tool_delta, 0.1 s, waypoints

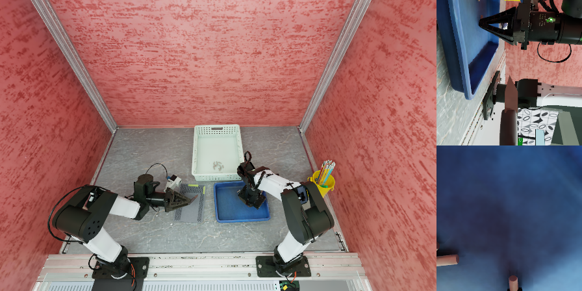R 142 872 377, 0 100 -1, 77 0 -63, 4. L -126 785 351, 99 13 -4, 14 -99 2, 10. Camera 888, 0 77 64, 100 0 0

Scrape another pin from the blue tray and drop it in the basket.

R485494459502503473496 L500500500500499500490
